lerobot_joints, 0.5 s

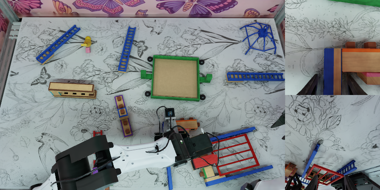R joints -38 96 70 -76 -10 9, 212 -429 102, -7 27 -96, -74 -65 -13, 43. L joints -72 126 86 -42 -30 -73, 215 -82 19, 50 4 -86, 7 -100 -1, 50. Camera 3 2 866, 40 0 -92, 0 -100 0
{"right_j1.pos": -37.7, "right_j2.pos": 96.1, "right_j3.pos": 70.0, "right_j4.pos": -75.8, "right_j5.pos": -9.8, "right_j6.pos": 9.2, "right_grip.pos": 47, "left_j1.pos": -71.6, "left_j2.pos": 125.6, "left_j3.pos": 86.1, "left_j4.pos": -42.4, "left_j5.pos": -29.7, "left_j6.pos": -73.3, "left_grip.pos": 54}

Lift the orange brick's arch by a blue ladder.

{"right_j1.pos": -37.7, "right_j2.pos": 96.1, "right_j3.pos": 70.0, "right_j4.pos": -75.8, "right_j5.pos": -9.8, "right_j6.pos": 9.2, "right_grip.pos": 48, "left_j1.pos": -71.6, "left_j2.pos": 125.6, "left_j3.pos": 86.1, "left_j4.pos": -42.3, "left_j5.pos": -29.5, "left_j6.pos": -73.3, "left_grip.pos": 0}
